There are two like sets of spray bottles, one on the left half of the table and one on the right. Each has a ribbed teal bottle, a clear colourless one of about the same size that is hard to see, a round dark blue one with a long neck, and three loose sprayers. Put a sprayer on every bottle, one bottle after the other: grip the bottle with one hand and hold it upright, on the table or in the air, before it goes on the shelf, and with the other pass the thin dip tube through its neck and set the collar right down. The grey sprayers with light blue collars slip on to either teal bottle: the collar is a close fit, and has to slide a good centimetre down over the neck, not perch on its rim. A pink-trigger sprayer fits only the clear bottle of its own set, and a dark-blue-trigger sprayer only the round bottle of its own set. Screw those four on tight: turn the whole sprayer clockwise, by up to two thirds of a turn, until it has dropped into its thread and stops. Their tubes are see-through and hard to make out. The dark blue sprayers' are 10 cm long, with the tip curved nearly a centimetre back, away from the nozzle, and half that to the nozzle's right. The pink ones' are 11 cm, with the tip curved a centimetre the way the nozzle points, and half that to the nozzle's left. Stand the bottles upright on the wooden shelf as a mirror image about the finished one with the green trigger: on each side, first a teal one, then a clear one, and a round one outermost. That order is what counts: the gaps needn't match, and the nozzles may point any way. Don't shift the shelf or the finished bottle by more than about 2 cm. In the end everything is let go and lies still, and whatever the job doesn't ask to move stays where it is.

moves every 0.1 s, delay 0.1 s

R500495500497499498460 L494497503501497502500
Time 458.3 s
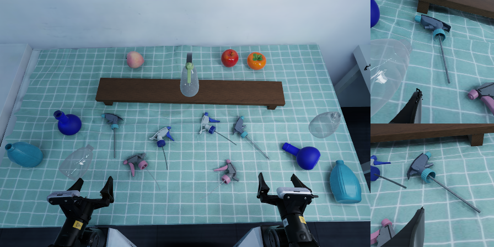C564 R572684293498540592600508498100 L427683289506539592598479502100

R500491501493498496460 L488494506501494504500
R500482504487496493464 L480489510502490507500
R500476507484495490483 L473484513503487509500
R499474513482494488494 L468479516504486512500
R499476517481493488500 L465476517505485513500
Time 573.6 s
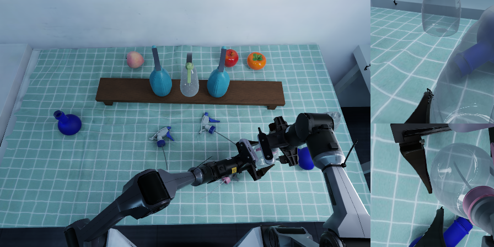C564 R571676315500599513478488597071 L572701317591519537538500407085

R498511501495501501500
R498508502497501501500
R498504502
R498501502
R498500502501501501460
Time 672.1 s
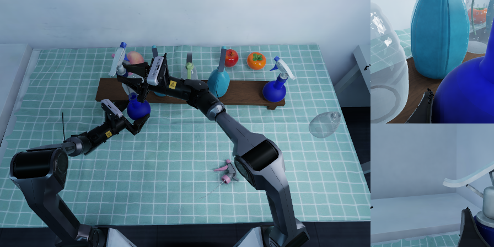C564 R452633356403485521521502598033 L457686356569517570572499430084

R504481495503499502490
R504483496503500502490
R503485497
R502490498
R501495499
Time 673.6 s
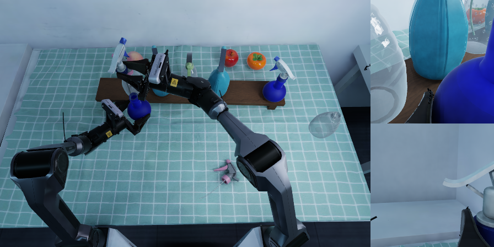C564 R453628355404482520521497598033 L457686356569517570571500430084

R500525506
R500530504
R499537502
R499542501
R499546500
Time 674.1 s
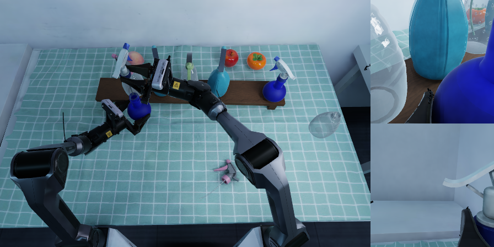C564 R454635355404480519521493598033 L457686356569517570571500430084

R500547500
R500546499499500500490
R500544498
R500536498
R499530498
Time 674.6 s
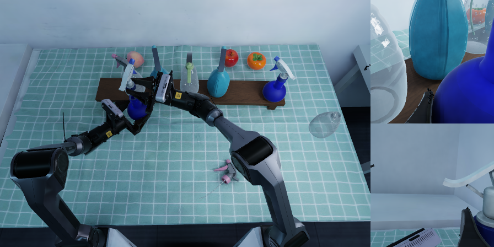C564 R454650355404480519521493598033 L457686356569517570571500430084

R499524498
R498521498
R497520500
R496519502
R495517499
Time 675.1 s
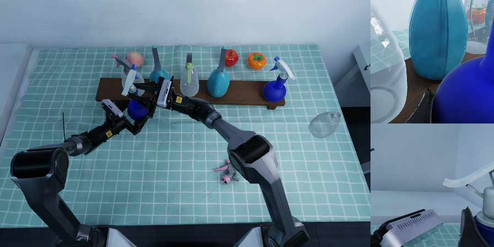C564 R455656355404479519521493597033 L457686356569517570571500430084

R494514496
R497511493
R500510491
R502512492
R504511494
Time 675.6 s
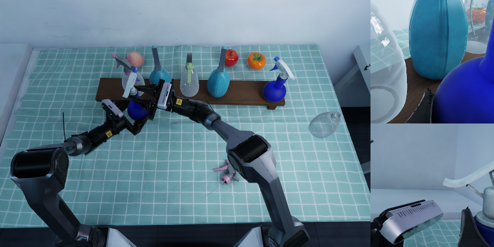C564 R455659355404479520522493597033 L457686356569517570571500430084

R503509496
R502508500
R502509504
R502509505
R499509503
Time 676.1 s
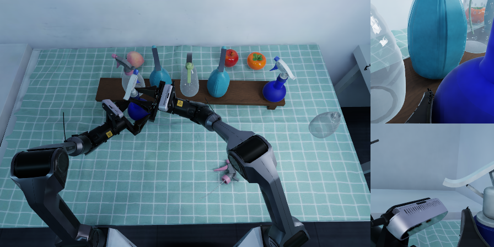C564 R455659354404479519521493598033 L457686356570517570571500429084

R495511501
R495512499497500498490
R496511499497500498490
R496512499497500498490
R497512500497500498490
R497512500497500498490
R497512500497500498490
R497511500497500498490
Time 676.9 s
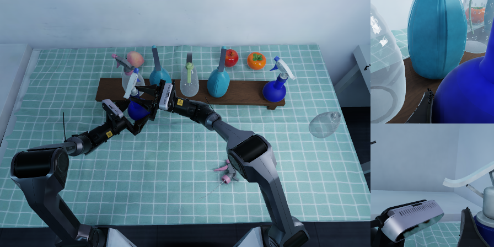C564 R455659354404478519521493597033 L457686356570517570571500429084

R498510501
R500508502
R501505501
hold
hold
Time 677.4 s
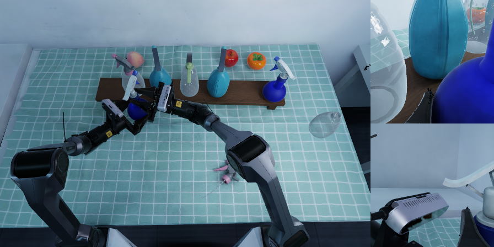C564 R454661354404480519521494598033 L457686356569517570571500430084

R500500501
R500499500
R500499500500500500517
R500499500500500500517
R500499500500500500515
R500497499
R500496499
R500496499
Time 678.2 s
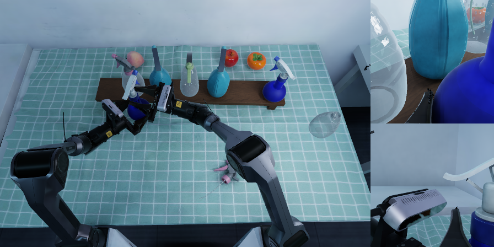C564 R454662354404481520522495598049 L457686356569517570571500430084

R500497499
R500497499
R500497499
R506499498
R511500497501500500500
R523500495500502498500
R532497494500504496500
R535488496503508494523
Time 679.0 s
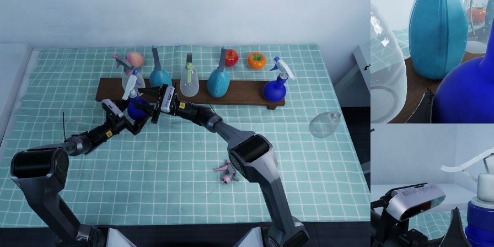C564 R458663354404483522523497597049 L457686356569517570571500430084

R534482498506510492523
R528478503510513490512
R524478509511516489500
R523480513512518487500
R523481515512519487500
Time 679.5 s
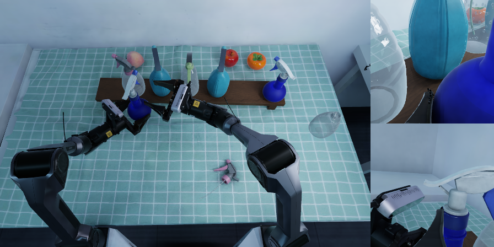C564 R470655354407490534536484592071 L457686356569517570571500430084

R525481516512519486500
R527481515511519486500
R529481514510519486500
R530482513510519485500
R532482512509519484500 L507502500500501500490
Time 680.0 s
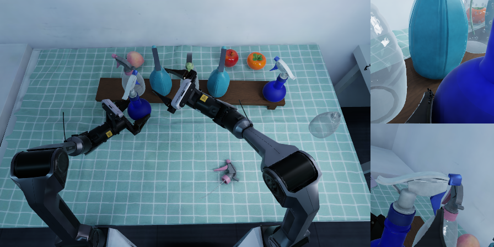C564 R480646360416499555551462577071 L457686356569517570571500430084

R533484511508519484500 L513503500500503501490
R535485509507518483500 L522505499500505501490
R536485507506518482500 L527506500500507501490
R538487504505517481500 L532509500500508501490
R539488502504517481500 L535511499500508501490
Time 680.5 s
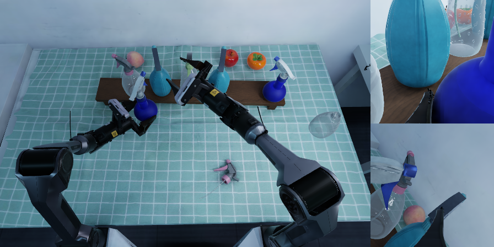C564 R493638364433508573556441558071 L465686356574516565566500425084

R540491498502516480500 L538512497500509502490
R540493496500515479500 L538513496500509502490
R540496491498513478500 L538513495500508502490
R539498488496512478500 L537513494500508502490
R537501484494510477500 L537514493500508502490
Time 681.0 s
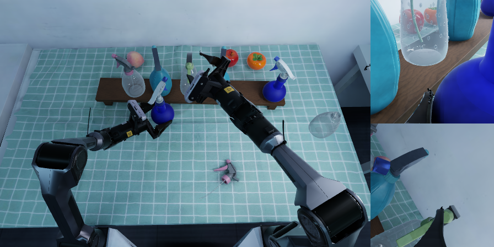C564 R508633363453521586548425545071 L481690353582516554555501416084

R534504481493507475500 L537514493500508503490
R530508476490503476500 L537514492500508503490
R526507474489501478500 L536514490500508503490
R522508471489498478500 L536514489500508502490
R518510470488496479500 L535515488500508502490
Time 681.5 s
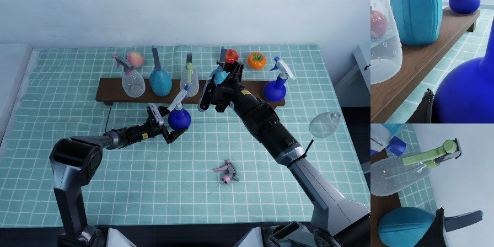C564 R522636355470544585525418551071 L496693348589516543543503410084

R515513469488493480500 L535515487500507502490
R511514468487491481500 L535514486500507503490
R508516467487489483500 L534514485500507503490
R506516468487488483500 L534514484500507503490
R504518468487486484500 L533515483500507502490
